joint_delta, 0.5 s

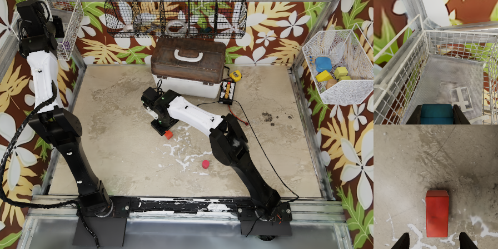R joints 50 135 121 -64 2 2, 321 88 70, 13 14 -98, 74 -67 0, 53. L joints 17 125 142 -34 -6 13, 589 502 396, 87 38 -30, 30 -91 -27, 29. Camera -134 -34 925, 48 3 -87, 2 -100 -2

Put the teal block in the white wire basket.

R500500500498500500501 L508526552491498513471
